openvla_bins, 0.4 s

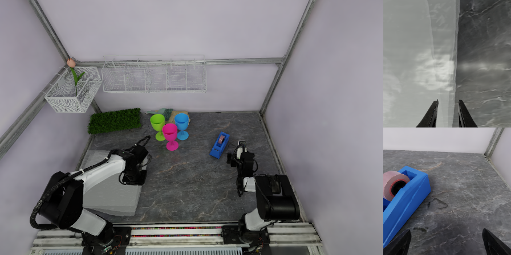R 261 139 948, 9 -44 89, 99 1 -10, 91. L -268 282 867, 0 64 76, 100 5 -3, 26. Camera 887, 0 -64 -77

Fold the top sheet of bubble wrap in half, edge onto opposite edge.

128 128 128 128 128 128 255 129 133 135 128 128 128 71
